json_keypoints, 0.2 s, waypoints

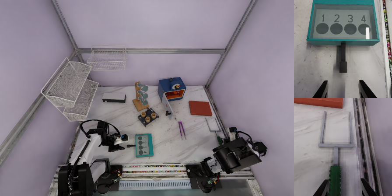R 180 -499 54, 72 -3 -70, 2 -100 6, 46. L 144 204 63, 5 -64 -76, -100 -7 0, 42. Camera -120 54 882, 63 -1 -78, -1 -100 1
{"right": {"points": [94.6, -494.9, 137.5, 179.8, -466.0, 51.6, 181.0, -531.5, 55.8]}, "left": {"points": [138.3, 281.0, 155.1, 112.8, 201.5, 63.5, 174.6, 205.9, 63.4]}}

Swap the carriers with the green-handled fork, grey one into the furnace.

{"right": {"points": [90.5, -486.6, 135.9, 177.8, -451.2, 54.4, 179.6, -517.5, 54.5]}, "left": {"points": [138.4, 280.2, 155.5, 112.1, 201.2, 63.7, 174.0, 205.5, 63.2]}}
